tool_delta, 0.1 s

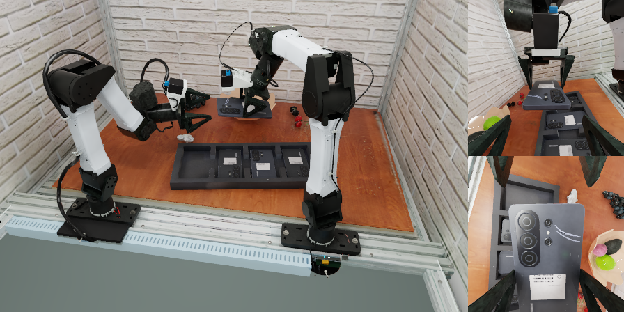R 32 478 916, -41 90 18, -11 -24 97, 78. L -83 476 903, 99 -10 8, 10 24 -97, 91. Camera 701, 0 59 81, 100 0 0

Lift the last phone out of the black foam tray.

R500500500500500500459 L489498519503499499501
